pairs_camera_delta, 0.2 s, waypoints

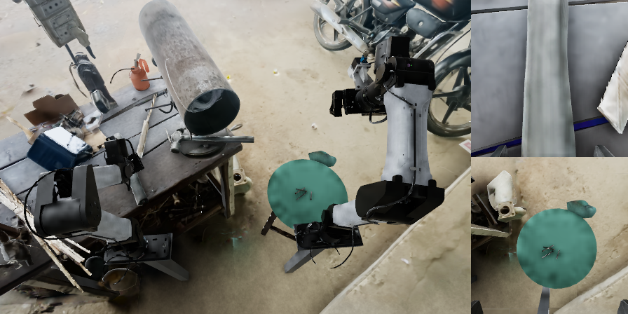R 324 -135 717, -4 9 100, 100 -4 4, 95. L -409 29 958, -30 -8 95, 87 -42 24, 60. Camera 848, -2 -52 -85

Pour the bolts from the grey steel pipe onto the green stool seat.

R: position x=+0 y=+0 z=+0 | L: position x=+3 y=+7 z=+1 rotation rx=-1.5 ry=+1.0 rz=-0.1 grip=-1
